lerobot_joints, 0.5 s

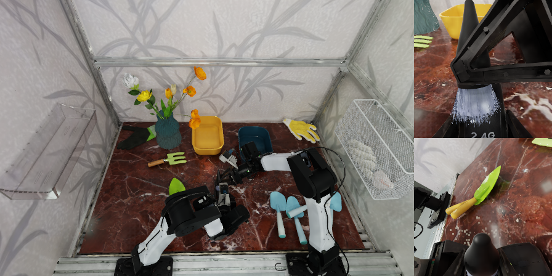R joints 29 124 72 -12 -67 -18, 320 17 71, -24 90 -35, 76 -6 -65, 35. L joints -67 124 44 37 -62 -39, 287 14 22, 95 4 -31, 4 -100 0, 51. Camera -155 98 900, 66 -3 -75, -2 -100 1
{"right_j1.pos": 28.5, "right_j2.pos": 123.8, "right_j3.pos": 72.0, "right_j4.pos": -12.3, "right_j5.pos": -67.0, "right_j6.pos": -18.3, "right_grip.pos": 38, "left_j1.pos": -66.8, "left_j2.pos": 123.7, "left_j3.pos": 43.6, "left_j4.pos": 37.4, "left_j5.pos": -62.5, "left_j6.pos": -38.9, "left_grip.pos": 56}

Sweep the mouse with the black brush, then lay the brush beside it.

{"right_j1.pos": 29.9, "right_j2.pos": 123.5, "right_j3.pos": 71.1, "right_j4.pos": -3.7, "right_j5.pos": -46.6, "right_j6.pos": -19.8, "right_grip.pos": 0, "left_j1.pos": -66.7, "left_j2.pos": 123.7, "left_j3.pos": 43.4, "left_j4.pos": 37.1, "left_j5.pos": -61.8, "left_j6.pos": -38.4, "left_grip.pos": 11}
